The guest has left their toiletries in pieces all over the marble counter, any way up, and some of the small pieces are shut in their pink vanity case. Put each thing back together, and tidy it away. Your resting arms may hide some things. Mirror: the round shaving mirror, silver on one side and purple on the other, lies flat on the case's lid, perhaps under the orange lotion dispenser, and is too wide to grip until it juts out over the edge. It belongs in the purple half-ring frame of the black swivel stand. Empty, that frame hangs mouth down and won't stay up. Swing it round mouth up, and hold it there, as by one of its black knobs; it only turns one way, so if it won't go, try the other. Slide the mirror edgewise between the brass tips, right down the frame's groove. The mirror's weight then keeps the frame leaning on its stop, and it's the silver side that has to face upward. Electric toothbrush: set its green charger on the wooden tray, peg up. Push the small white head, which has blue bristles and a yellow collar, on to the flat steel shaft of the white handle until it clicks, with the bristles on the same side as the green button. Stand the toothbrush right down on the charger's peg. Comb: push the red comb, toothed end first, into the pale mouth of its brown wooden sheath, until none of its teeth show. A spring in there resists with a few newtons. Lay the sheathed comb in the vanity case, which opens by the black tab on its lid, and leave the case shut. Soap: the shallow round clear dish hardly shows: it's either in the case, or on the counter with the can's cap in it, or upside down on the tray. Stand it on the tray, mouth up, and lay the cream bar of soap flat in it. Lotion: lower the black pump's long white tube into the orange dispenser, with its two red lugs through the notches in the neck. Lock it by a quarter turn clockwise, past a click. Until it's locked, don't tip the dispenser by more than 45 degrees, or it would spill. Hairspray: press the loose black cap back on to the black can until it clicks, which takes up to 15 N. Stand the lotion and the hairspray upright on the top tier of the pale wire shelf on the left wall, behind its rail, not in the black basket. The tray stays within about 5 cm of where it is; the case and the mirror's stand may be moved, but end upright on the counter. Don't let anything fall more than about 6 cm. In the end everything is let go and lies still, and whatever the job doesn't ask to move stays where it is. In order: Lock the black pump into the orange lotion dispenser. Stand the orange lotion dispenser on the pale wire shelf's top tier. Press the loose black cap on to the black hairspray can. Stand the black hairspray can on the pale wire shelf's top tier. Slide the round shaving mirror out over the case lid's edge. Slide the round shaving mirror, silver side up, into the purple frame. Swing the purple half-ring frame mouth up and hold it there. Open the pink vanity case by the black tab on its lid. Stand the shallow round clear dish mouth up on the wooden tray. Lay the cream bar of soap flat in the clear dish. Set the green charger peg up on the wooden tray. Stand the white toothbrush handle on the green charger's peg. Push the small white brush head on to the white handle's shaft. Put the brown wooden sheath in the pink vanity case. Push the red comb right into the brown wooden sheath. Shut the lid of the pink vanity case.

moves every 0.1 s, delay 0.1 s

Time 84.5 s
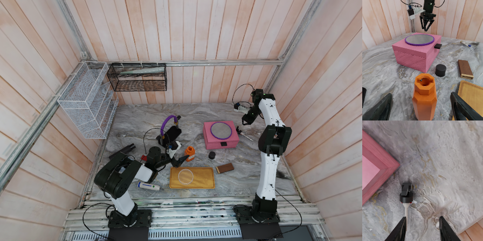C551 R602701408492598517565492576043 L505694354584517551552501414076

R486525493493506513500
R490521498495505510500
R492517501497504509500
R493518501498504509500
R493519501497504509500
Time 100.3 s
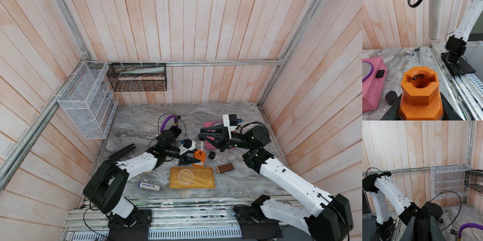C551 R519621334403481513513505599020 L522675334598519489489498401042

R506491498507504506490 L502488499503503497490
R506492499506504505490 L501491498502502498490
R506492499506504505490 L501495498
R506492499506504505490 L500497499
R506493499506504505490 L500497499
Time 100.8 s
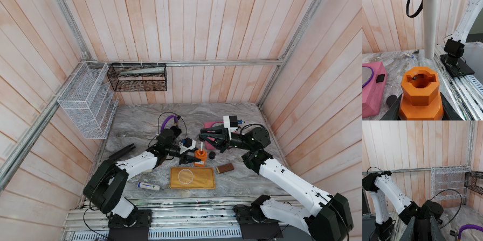C551 R519622334403480513513504599020 L523672333598517487487500401042

R506493499506504505490 L500497500
R506493499506504505490 L500497500
R506493499506504505490 L500497500
R506493499506504505490 L500497500
R506491499506504505490 L500497500
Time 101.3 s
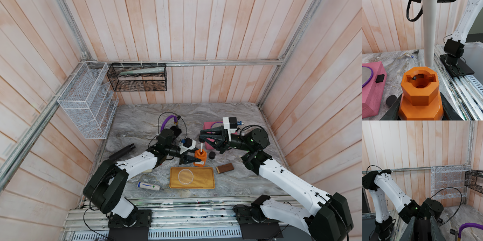C551 R519624334403480513513504599020 L523672333598517487487500401042

R506490500506504505490 L500497500
R506489500506504506490 L500497500
R506489500506504505490
R506489500506504505490
R506488499506504505490
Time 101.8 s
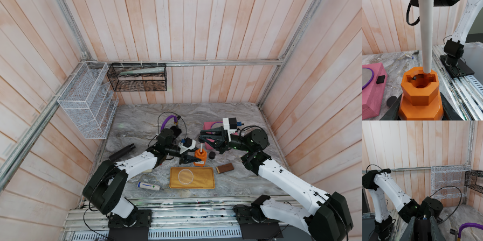C551 R519625334403480513513504599020 L523671333598517487486501401042

R506488499506504505490
R506488499506504505490
R506488499506504505490
R506488500506504505490
R506489500505504505490
R505490500504504504490
R504492500503503503490
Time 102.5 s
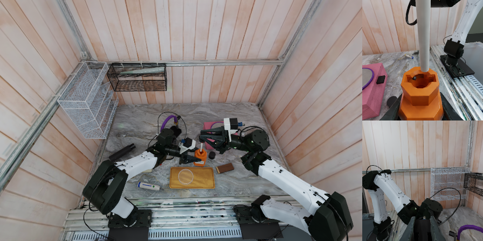C551 R519624334403478513513502599020 L523671333598517487486501401042

R504492500503503503490
R504492500503503503490
R504492500503503503490
R504493500503503503490
R504493500503503503490
R504493500503503503490
R504493500503503503490
R504493500502503503490
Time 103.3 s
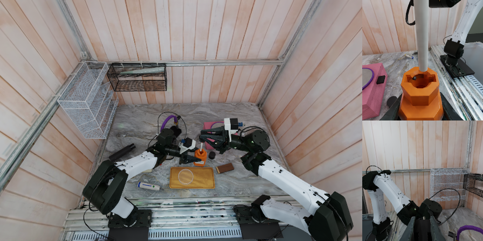C551 R520624334404477514514501599020 L523671333598517487486501401042

R504493500502502502490
R503493499502502502490
R503493499502502502490
R503493499502502502490
R503493499502502502490
R503494499502502502490
R503494499502501502490
R503495498
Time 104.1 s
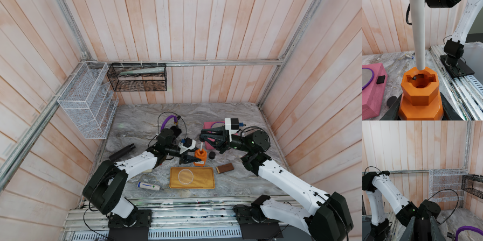C551 R520623334404476515515501599020 L523671333598517487486501401042

R502496499
R502497499
R502497499
R502497499
R502497499
R502497499
R502497499
R502498500
R501498500
